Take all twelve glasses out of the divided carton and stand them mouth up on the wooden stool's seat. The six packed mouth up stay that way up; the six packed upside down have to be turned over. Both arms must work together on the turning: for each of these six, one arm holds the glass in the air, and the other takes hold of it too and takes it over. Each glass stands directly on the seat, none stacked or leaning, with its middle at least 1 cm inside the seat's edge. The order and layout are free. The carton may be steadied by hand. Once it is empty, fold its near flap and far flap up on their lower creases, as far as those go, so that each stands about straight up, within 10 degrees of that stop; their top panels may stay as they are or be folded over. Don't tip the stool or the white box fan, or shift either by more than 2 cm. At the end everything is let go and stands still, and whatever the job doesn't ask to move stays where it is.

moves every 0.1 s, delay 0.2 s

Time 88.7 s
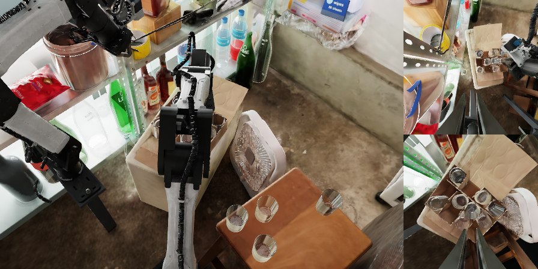C556 R495702409494595532599502514017 L451653418523591534581501442018

R485529511499493500500
R488519511500494500500
R491513510502496501500
R494511510502497501500
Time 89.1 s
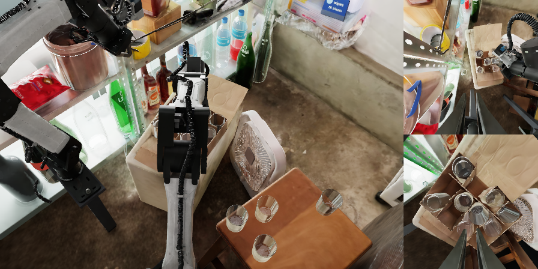C556 R491711409492596527598503519017 L451653418523591534581501442018

R495513508502497501500
R496517505
R496519503
R496521501
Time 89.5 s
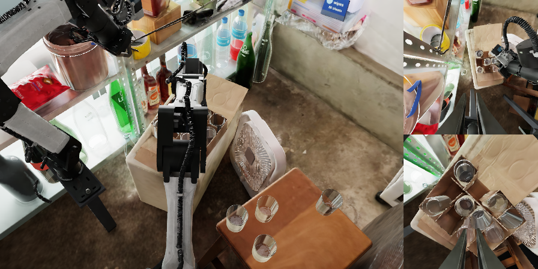C556 R490712411492595529598502520017 L451653418523591534581501442018

R496522499
R496522497498498500500
R496520497497498500500
R496517497497498501500
